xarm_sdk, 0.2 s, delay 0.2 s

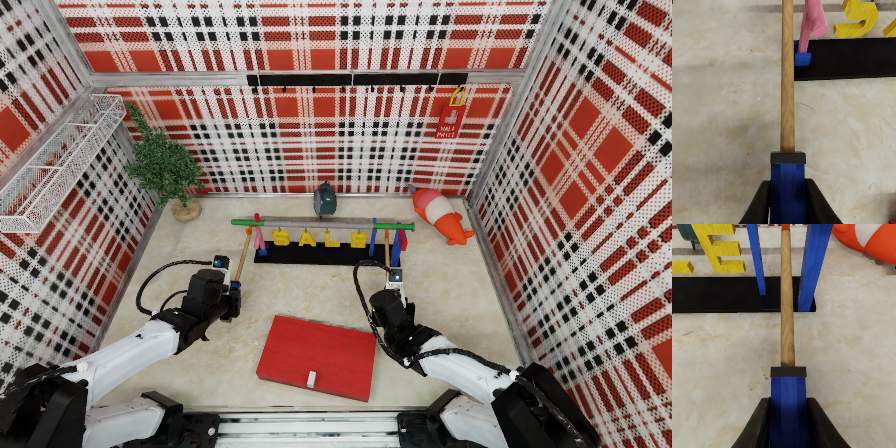R 291 -208 85, 82 -5 -57, -6 -100 1, 24. L 311 214 87, 72 -8 -69, -11 -99 1, 24. Camera -124 -61 882, 65 -1 -76, -1 -100 0
right.set_servo_cartesian([290.6, -207.9, 85.5, 179.4, -54.9, -2.7])
right.set_gripper_position(233)
left.set_servo_cartesian([310.9, 213.8, 86.9, 179.6, -46.2, -5.9])
left.set_gripper_position(232)

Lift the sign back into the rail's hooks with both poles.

right.set_servo_cartesian([290.2, -207.4, 99.8, 179.5, -54.7, -2.3])
right.set_gripper_position(0)
left.set_servo_cartesian([309.7, 214.8, 100.4, 179.7, -45.8, -6.1])
left.set_gripper_position(0)
